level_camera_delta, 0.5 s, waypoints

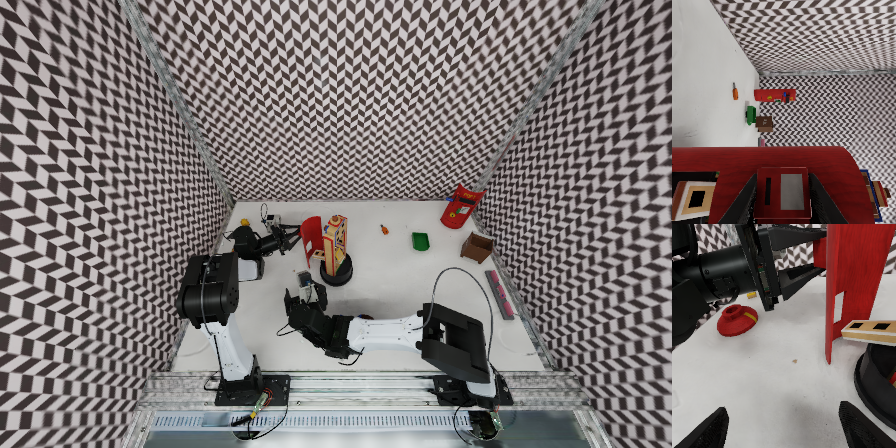R -116 681 295, -43 35 84, 90 15 40, 79. L -131 637 482, 89 0 46, 0 -100 -1, 33. Camera 797, -1 78 63, 100 1 0

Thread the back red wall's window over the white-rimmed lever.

R504515501501501496501 L501501497499500500467
